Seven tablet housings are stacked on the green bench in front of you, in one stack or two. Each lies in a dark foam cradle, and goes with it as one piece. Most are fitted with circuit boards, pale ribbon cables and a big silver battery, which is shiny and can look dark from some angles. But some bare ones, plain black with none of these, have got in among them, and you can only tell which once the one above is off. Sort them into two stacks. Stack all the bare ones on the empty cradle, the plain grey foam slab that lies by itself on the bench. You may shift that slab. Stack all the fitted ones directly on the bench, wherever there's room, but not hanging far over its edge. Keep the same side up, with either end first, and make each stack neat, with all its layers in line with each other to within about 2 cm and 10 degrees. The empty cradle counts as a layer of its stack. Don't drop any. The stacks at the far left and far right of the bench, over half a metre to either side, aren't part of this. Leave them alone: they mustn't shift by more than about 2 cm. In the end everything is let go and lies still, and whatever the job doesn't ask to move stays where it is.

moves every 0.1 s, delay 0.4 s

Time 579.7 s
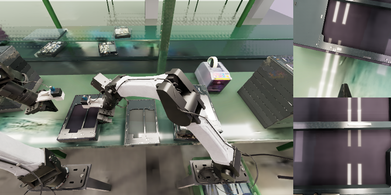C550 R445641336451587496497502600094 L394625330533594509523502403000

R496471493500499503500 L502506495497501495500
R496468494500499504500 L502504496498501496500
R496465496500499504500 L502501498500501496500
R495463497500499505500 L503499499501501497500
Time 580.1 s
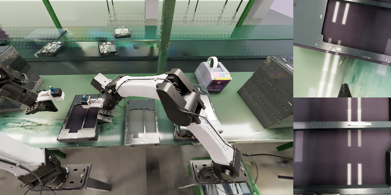C550 R445641336451587496497502600094 L394625330534594509522501402000

R495462497501499505500 L502500500501500497500
R495463497501499505500
R495463497501498505500
R496463498501499505500
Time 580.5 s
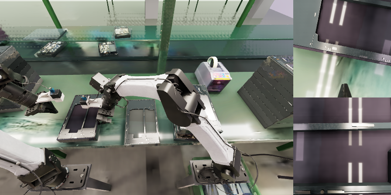C550 R445639335452588496497503600094 L394627328537593506521498402000

R496465497501499506500 L500500500500500499500
R496469497501498506500
R496471497501498505500
R496474498501499505500
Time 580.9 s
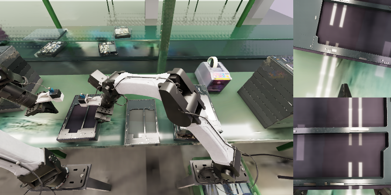C550 R445636335452588495497504600094 L394627329538592507521498402000

R496475498501499505500
R496476497501498505500
R496476497501499505500
R496478498501499505500
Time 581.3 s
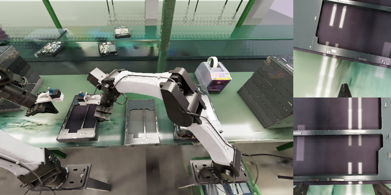C550 R445633335452588496497503600094 L394627328539592507521498402000

R496483498501499504500
R498492499
hold
R501506501
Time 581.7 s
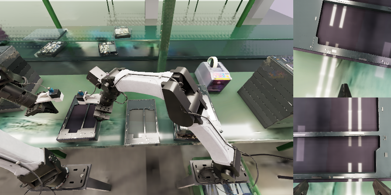C550 R444629335450586496496503600094 L394627329539592507521498402000

R501506501
R501506501
R501506501
R501506501
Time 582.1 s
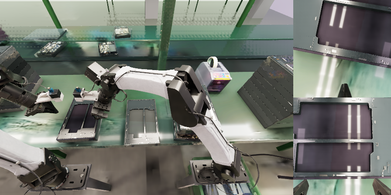C550 R443626334447585496496502600094 L394626329539592507521498402000

R501506501
R501506501
R502506501
R501506501
R504503500 L502497500
R506500500 L505494500501500499500
R516497500499500497500 L514492499501502498500
R524494500500500497500 L523490499501503497500
R535491498500500496500 L534491499501504498500
R543485500501500497500 L544493498501506498500
R545481502503500498500 L549496496500506498500
R545483502503500499500 L548499496500506498500
R544487502503500499500 L546500498500505499500
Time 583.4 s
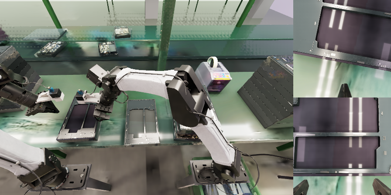C550 R447629333451587494496504600094 L397625329541591506519498402000

R543490502503500499500 L545501499501504500500
R543491502503499499500 L545500501502502500500
R543491502503499499500 L545500501502501500500
R544491501503499499500 L544500502
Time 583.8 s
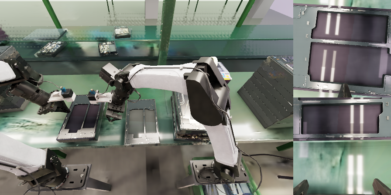C550 R461627332454589494497505600094 L411624327543590501508497400000

R544492500503499499500 L544501503502497499500
R544493499503499498500 L544501503502495498500
R544494499502498497500 L544501504503495497500
R545495499502498495500 L544502504503494496500
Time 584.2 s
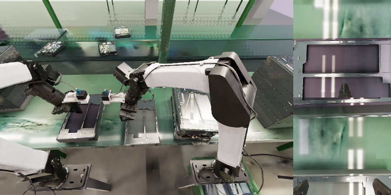C550 R475627332457590495498505600094 L426624326543590497501496400000

R547497497502498493500 L545502505504494495500
R550499495501498491500 L545503505504494493500
R551500494501498490500 L546502506504494492500
R552502494501499489500 L546502507504494491500
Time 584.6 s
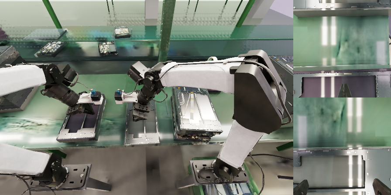C550 R489626332459591497499503600094 L440625325544590495499495400000

R551503494500499488500 L546501508504495490500
R539502494500498490500 L534501509504495492500
R533505494500498490500 L528506508504495492500
R530509493500498490500 L524512507503496492500
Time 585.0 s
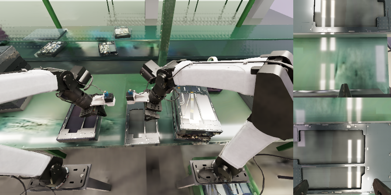C550 R502625332464593498499502600094 L454627324548588495500494400000

R528510493500499491500 L523514504502497492500
R523510495500499492500 L519513506503498492500
R517509496500499493500 L515511507504498493500
R513508496500499494500 L512510506504499493500
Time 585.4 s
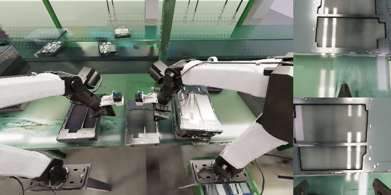C550 R511626332471596499498501600094 L463627325554584497503495400000

R512509496500500494500 L511510505504499494500
R511509496499500494500 L510508505504500494500
R510510497499500494500 L508508504504500494500
R509511497499500494500 L507508504504500493500
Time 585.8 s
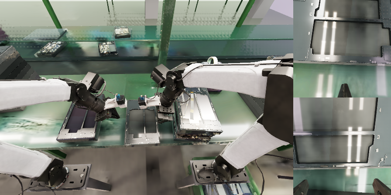C550 R516629331477597499498501600094 L467632324557582498504494400000

R508512496499500494500 L506508503503500494500
R508511495498500494500 L506505503503500495500
R507509495498500495500 L505502505504499496500
R507507495498500496500 L504500505504499496500
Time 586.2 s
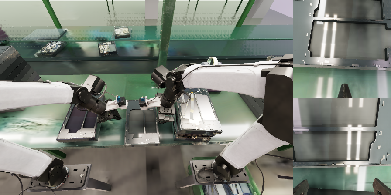C550 R517631331479598500498500600094 L468635325560580498504494400000

R506507494498500496500 L503500504503499497500
R507507494498500496500 L503500504503499498500
R507507493497500496500 L503500504503499498500
R506505494497500496500 L502500503503499498500
